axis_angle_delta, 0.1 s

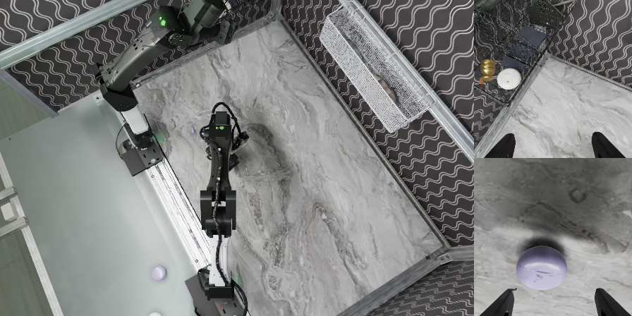R 219 80 47, -3 -4 -100, 20 -98 3, 67. L 390 341 416, 71 37 -60, 47 -88 2, 64. Camera 84 -261 1238, 15 26 -95, 87 -50 0

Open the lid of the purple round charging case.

right position: 1.2 -2.1 3.3; rotation: 0.28 -0.03 -0.96 6.9; gripper: 6.8
left position: -2.1 -2.7 -1.5; rotation: -0.52 0.80 -0.28 1.5; gripper: 6.7
